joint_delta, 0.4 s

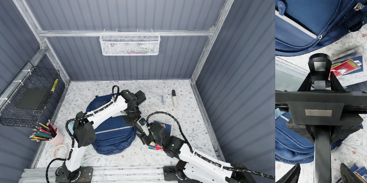R joints 48 51 25 -8 2 0, 205 -83 146, 58 59 -56, 72 -69 1, 67. L joints -50 125 118 -83 13 -95, 252 -41 135, -16 -14 -98, 71 -70 -1, 32. Camera -114 -67 903, 63 0 -78, -1 -100 -1

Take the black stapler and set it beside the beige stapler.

R499524474579500505501 L500500500500500500468
